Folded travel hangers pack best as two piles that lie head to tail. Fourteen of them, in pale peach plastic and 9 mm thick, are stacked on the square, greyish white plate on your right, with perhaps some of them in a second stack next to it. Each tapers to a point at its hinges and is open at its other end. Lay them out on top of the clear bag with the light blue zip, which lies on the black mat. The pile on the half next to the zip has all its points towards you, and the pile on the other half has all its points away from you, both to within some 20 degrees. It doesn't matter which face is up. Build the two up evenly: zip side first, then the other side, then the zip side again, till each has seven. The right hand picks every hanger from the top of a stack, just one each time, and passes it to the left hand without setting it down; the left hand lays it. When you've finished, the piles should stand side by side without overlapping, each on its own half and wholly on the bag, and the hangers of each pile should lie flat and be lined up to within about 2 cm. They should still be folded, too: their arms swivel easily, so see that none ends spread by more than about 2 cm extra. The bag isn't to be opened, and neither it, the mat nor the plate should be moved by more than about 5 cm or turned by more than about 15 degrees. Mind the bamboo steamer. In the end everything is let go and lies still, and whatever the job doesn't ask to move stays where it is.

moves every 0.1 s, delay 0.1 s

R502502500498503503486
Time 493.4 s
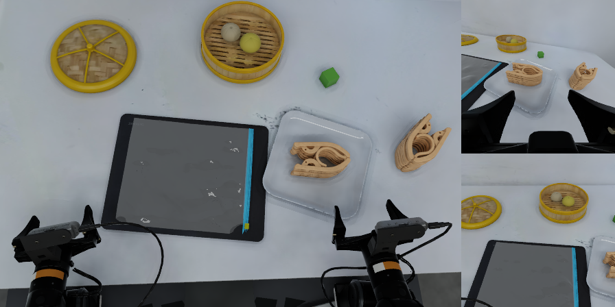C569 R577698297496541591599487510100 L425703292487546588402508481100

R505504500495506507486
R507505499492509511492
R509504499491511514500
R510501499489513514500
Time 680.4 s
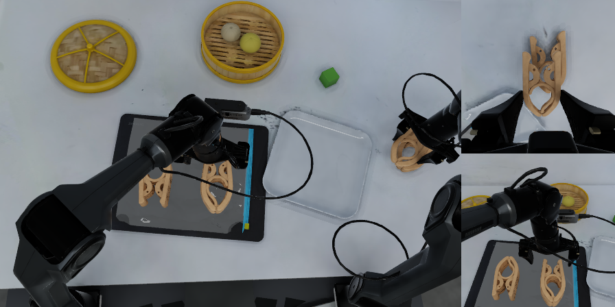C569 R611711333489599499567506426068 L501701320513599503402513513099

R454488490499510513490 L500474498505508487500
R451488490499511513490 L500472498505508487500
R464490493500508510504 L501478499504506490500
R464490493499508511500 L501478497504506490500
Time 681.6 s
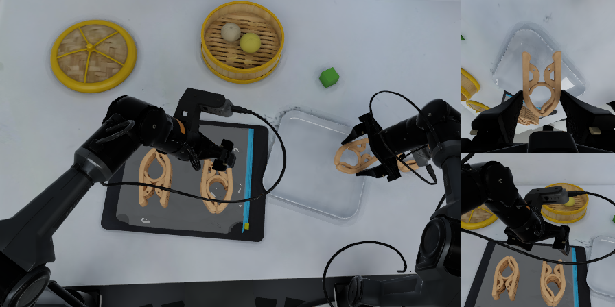C569 R575705325458591501539519410068 L498682317546589510416539539099

R460486490497507513500 L500477491506507488500
R454484488496508515500 L500474489507507486500
R464486491497506512490 L501478491506506489500
R464484491496506512490 L501478490506506489500
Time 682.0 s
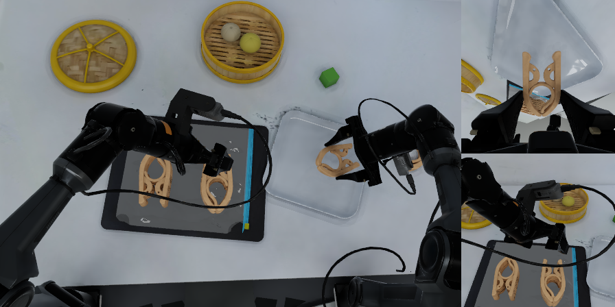C569 R564702322448585501530519407069 L498676314556582511424545547099

R462482490496506513504 L501478489507506488500
R456479488495507515500 L500476487508507486500
R466483491496505512490 L501480490506505489500
R467481490496505512490 L502480489507505489500
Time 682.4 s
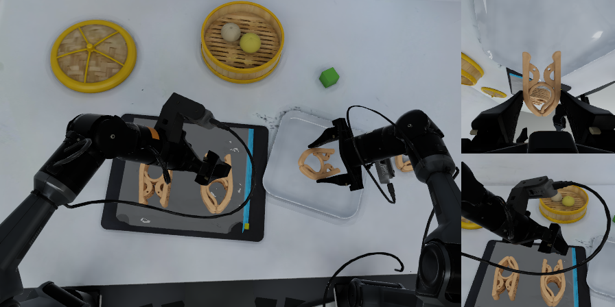C569 R553698319439579501522518404068 L497671311565575512433549556099

R464478489495505513504 L501479487508505488500
R459474486494506515500 L501477484509507486500
R469479490495504512500 L502480489507505489500
R470477489495504513490 L502480488507505489500
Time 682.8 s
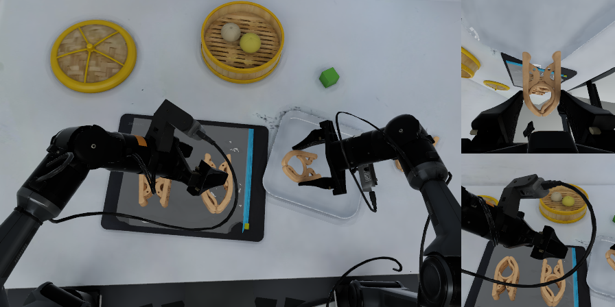C569 R542693315430572500515515402069 L497667307573567513442551564099

R468474487494504514490 L501480486508505489500
R463469484493505516504 L501478482510507487500
R472475488495503513500 L502482487507505490500
R473473487495503513490 L502482487507505489500
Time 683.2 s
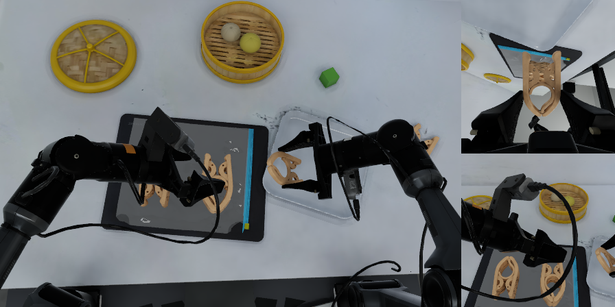C569 R533687312423563500508510401068 L497662303580558514451550571099

R472470485494503514490 L501481484508505488500
R467465482493503516504 L500479480510507487500
R476472486494502513500 L501482484508505490500
R478470486494502513500 L501482484508506490500
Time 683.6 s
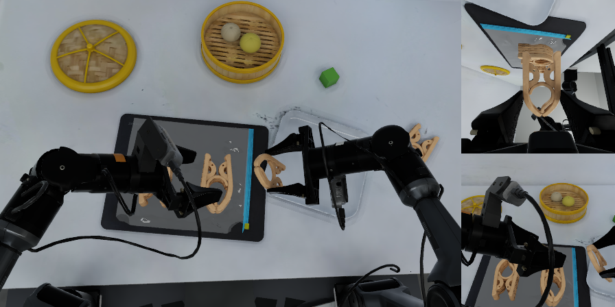C569 R525680308416554499504505400068 L497658299586548515460548578099

R477466484494502514490 L501482481508506489500
R473460480492502517490 L500480478510508487500
R480468485494501514504 L501483483507506490500
R482467484494501514500 L500483482507506489500
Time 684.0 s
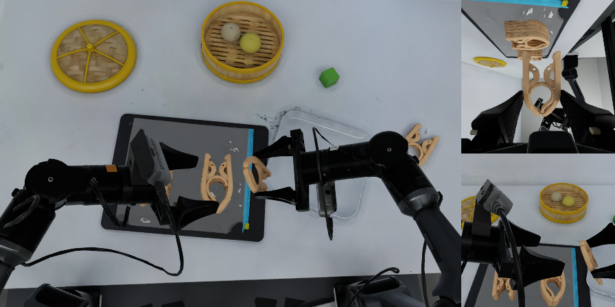C569 R518672303410543498501498400068 L497655295591538514469543585099

R482463482494501515490 L500483481508506488500
R479457479492501517490 L499481477510508487500
R485467485494501513504 L500483483508506490500
R487466486494502513500 L500482482508506489500
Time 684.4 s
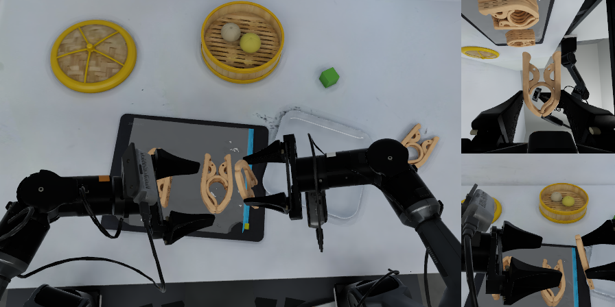C569 R513662298405531496501492400068 L497651290595528512478538590099

R487463484494502514490 L500481480508506488500
R486458482493502516490 L499480478509507487500
R488456481492502517504 L500479479509507488500
R491459483492501516500 L501480482508506489500
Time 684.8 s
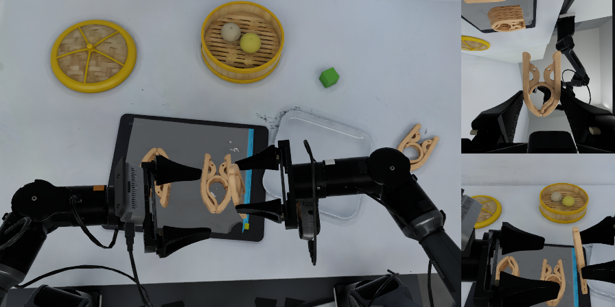C569 R509653292402518496502485401068 L497648285598518509486532594099

R494463486493501514500 L502482484506505491500
R495470489495501511490 L502484487504504492500
R497473491496501510490 L504488490502503494500
R498476492497501509504 L505491493501503496500
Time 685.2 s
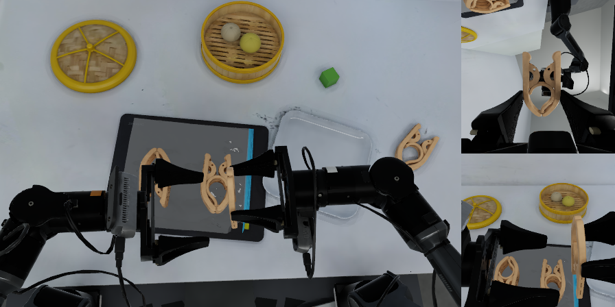C569 R506644288400507495503479402068 L497644282599511507491526596099

R499478493497501508500 L506493496500502497500
R499480494497500507490 L505494498
R500482495497500507490 L505494500
R500482495498500507504 L505494501
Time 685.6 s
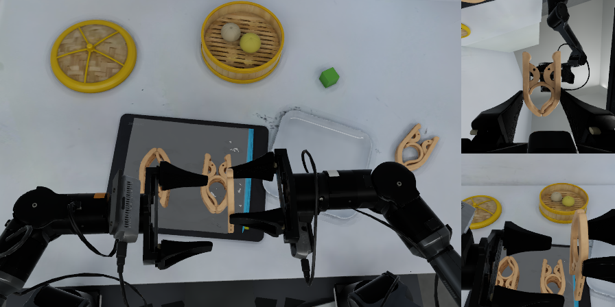C569 R506640286400502496504476403068 L499644281599510505492525596099

R500481494498501507500 L505494501
R500482494498501506490 L505493500
R500486496498501505490 L504493500
R501489498499500504504 L503493500
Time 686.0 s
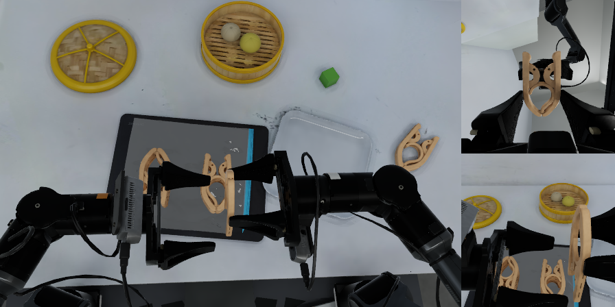C569 R505637284400498496504475403068 L500644281599509505492525597099

R501490499499500504500 L502493500
R501490499499500504500 L502492500
R501490499499500504490 L501493500
R501491499500500504490 L501495500
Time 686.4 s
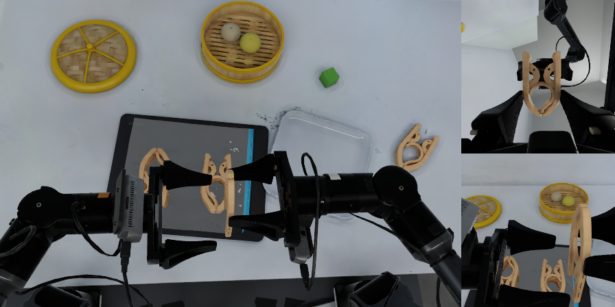C569 R505637284400498496504474403069 L500643281600508505493525597099

R501492499500500503504 L500498499
R501494498
R501496498501500501490
R501498498
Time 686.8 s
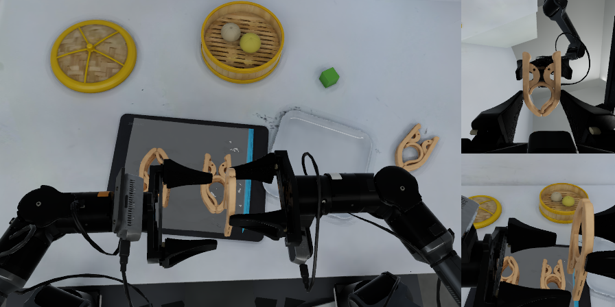C569 R505635284400495496505474404069 L500642281600507505493525597099

R500499499500500500504
hold
hold
R500500500500500500490
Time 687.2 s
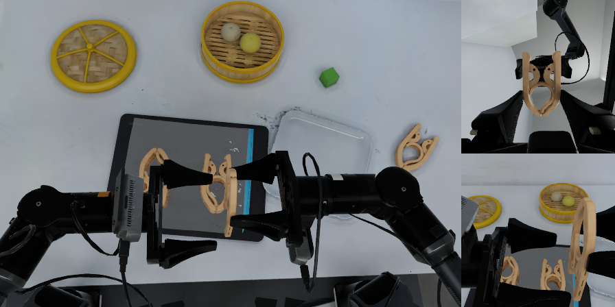C569 R505635284400495496505474404069 L500642281600507505494525597099

hold
R500500500500500500504 L508501501499500500495
L516503502499500499495
L519503504
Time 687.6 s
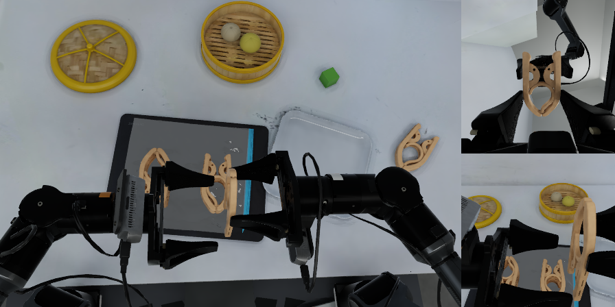C569 R505635284400495496505474404068 L501642280600507503495525597096

R500500500500500500490 L518503506
L512502505
R500500500500500500504 L508501505
L505500504
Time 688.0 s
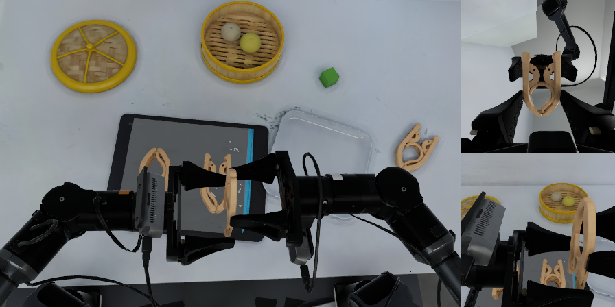C569 R505635284400495496505474404068 L507644282600507503495527596095

R500500500500500500490 L503500503
L502500503500499500462
R500500500500500500504 L501500502500499500462
L501500502500499500477
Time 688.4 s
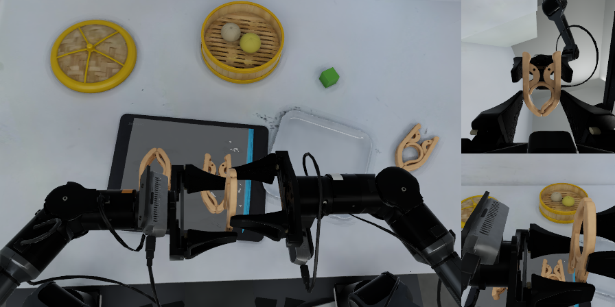C569 R505635284400495496505474404068 L508644282600507503495527596072

L501500502500499500494
R500500500500500500490 L501500502500499500494
L501500502500499500494
R500500500500500500518 L500500502500500500504
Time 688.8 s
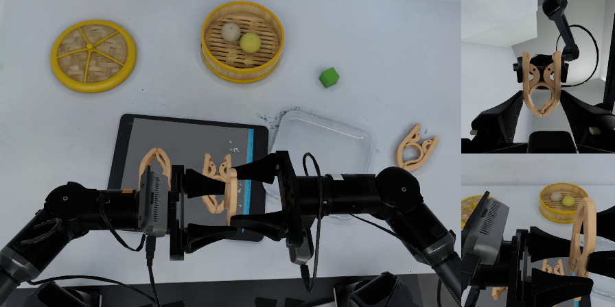C569 R505635284400495497505474404068 L508644282600506503495527596063

R500500500500500500518
R504501501500500500512 L496501502
R508502501 L492501501500500501500
R512516503503499494500 L482510504497497503500
